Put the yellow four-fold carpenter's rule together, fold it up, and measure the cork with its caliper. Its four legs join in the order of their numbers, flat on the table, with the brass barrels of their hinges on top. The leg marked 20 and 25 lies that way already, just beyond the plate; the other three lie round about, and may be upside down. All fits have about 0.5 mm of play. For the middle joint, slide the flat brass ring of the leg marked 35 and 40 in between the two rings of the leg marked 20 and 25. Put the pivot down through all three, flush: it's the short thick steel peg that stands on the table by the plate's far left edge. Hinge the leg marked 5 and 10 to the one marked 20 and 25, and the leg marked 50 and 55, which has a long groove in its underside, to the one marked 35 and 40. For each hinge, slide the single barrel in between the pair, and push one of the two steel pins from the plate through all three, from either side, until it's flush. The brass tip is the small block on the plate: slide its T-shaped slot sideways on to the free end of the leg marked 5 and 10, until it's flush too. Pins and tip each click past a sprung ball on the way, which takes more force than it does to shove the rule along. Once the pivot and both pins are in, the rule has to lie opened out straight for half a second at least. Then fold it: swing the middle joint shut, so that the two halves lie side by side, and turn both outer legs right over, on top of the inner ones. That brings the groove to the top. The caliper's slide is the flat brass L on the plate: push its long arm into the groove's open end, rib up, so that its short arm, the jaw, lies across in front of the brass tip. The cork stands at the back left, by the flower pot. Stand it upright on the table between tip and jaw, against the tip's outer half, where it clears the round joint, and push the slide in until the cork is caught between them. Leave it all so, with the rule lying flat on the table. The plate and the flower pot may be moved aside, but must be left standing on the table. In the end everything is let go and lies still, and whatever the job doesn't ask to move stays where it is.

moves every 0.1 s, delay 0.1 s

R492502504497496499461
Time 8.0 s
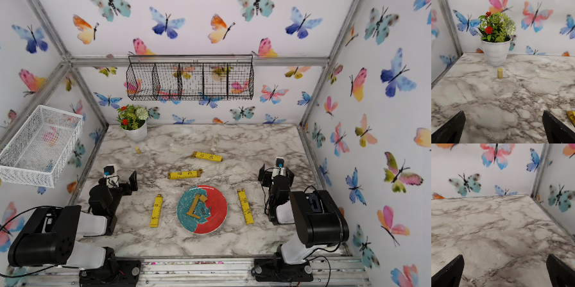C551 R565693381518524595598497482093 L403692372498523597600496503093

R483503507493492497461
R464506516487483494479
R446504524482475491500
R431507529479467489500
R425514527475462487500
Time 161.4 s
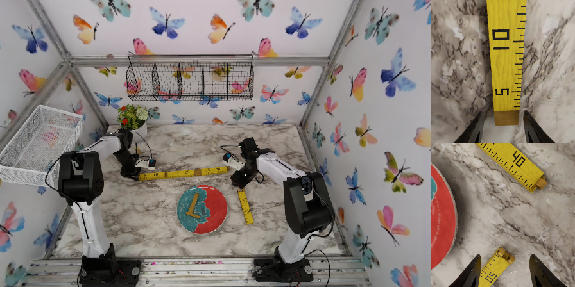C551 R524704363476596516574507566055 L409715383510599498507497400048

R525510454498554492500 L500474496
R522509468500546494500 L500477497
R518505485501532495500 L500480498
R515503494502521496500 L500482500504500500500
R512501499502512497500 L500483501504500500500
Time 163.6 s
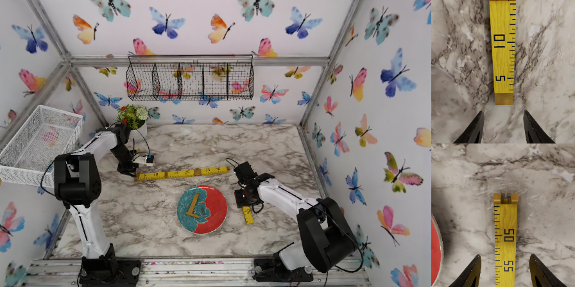C551 R532711348495597523598500519055 L409708382510599499507498400048

R498511506503500500500 L500502500
R497511506
R499514503
R499514501
R499513502
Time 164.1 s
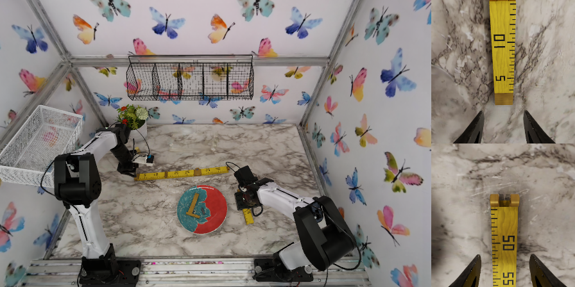C551 R532715349495597526598500519055 L409708382510599499507498400048

R499512502
R500513501
R500510501
R500507501
R500505501
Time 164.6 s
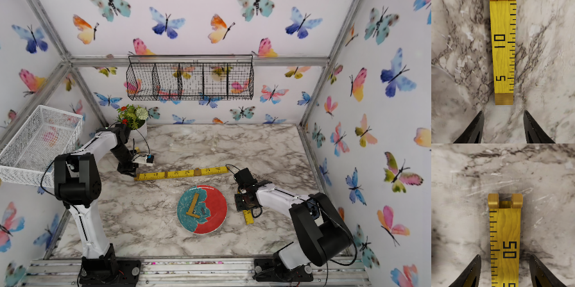C551 R531717349495596526598500519055 L409708382510599499507499400048

R500505501
R500505500
R501505499
R501504499
hold
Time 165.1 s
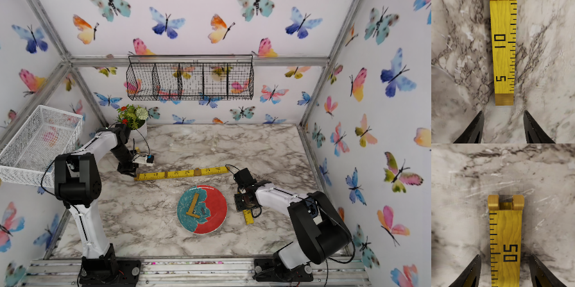C551 R531718349495597526598500519055 L409708382510599499507498400048

hold
hold
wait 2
R500500500500500500494
R500500500500500500494
R500500500500500500488
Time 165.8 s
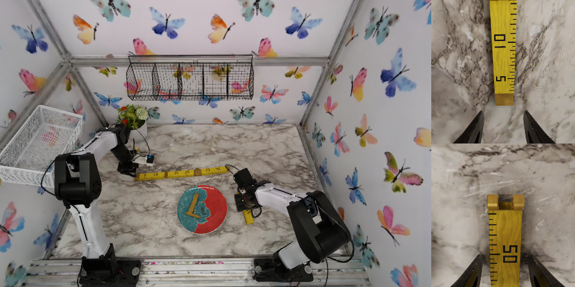C551 R532719349495597525598500519050 L409708382510599499507498400048

R500500500500500500488
R500500500500500500488
R500500500500500500488
R500500500500500500488
R500500500500500500488
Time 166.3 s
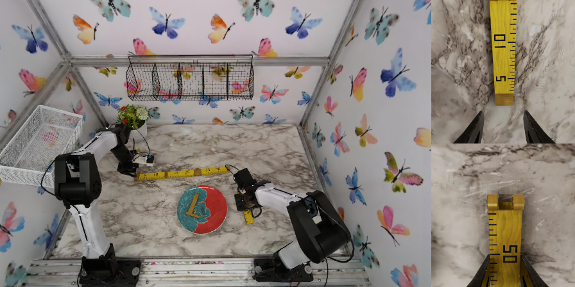C551 R532719349495597525598500519030 L409708382510599499507498400048

R500500500500500500488
R500500500500500500494
R500500500500500500494
R500495500500500500494
R500490500500500500504
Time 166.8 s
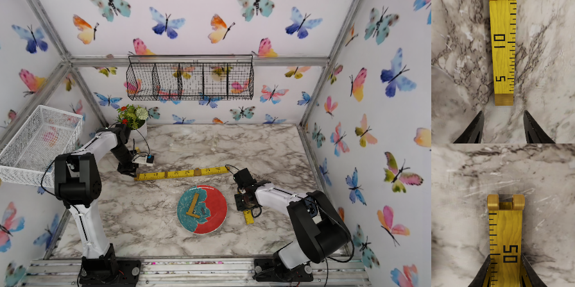C551 R532719349495597525598500519030 L409708382510599499507498400048

R500478500
R500466501
R500456510
R500452519502499501500
R503461527499491499500
R506471532496484498500
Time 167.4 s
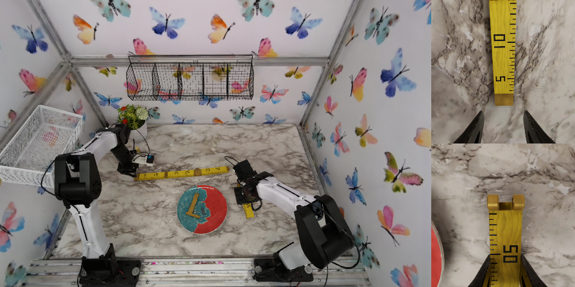C551 R531705355495596527598499521030 L409708382510599499507498400048

R506485532493471497500
R503494528491460496500
R500496525491450498500
R498495525492445500500
R497494525494443502500
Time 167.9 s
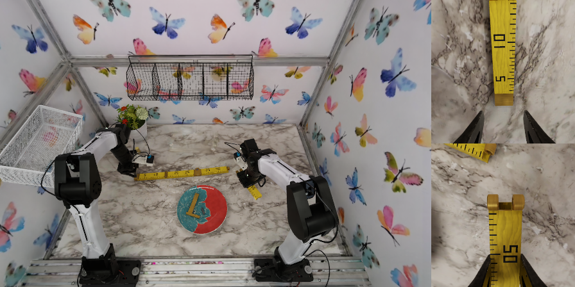C551 R534703370492598516581497559030 L409708382510599499507498400048

R497494524495442504500
R496495522496441506500
R496495522496441508500
R496496521497444509500
R496497520497446511500
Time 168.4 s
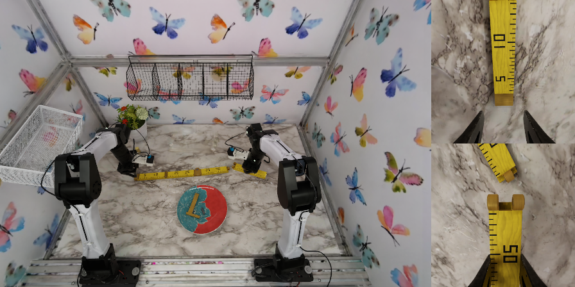C551 R536704386483598505527500596030 L409708382510599499507498400048

R496503520497457510500
R497508520497466510500
R497516513496479508500
R496521507495487507500
R496519498494493506500
